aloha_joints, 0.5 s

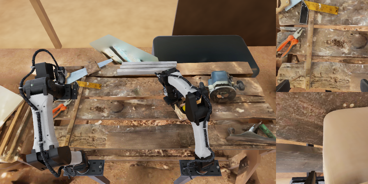R joints 22 127 107 -92 10 -1, 327 -208 84, -27 -29 -92, 44 -89 15, 26. L joints 14 77 98 -83 6 10, 278 361 310, 48 0 -88, 3 -100 1, 94. Camera -179 4 990, 56 2 -83, 0 -100 -2
[0.242, 1.347, 1.711, -1.446, 0.112, 0.180, 1.00, 0.386, 2.212, 1.872, -1.603, 0.167, -0.009, 0.27]

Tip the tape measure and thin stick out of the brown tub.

[0.242, 1.347, 1.711, -1.446, 0.112, 0.180, 1.00, 0.394, 2.095, 1.801, -1.535, 0.178, -0.008, 0.00]
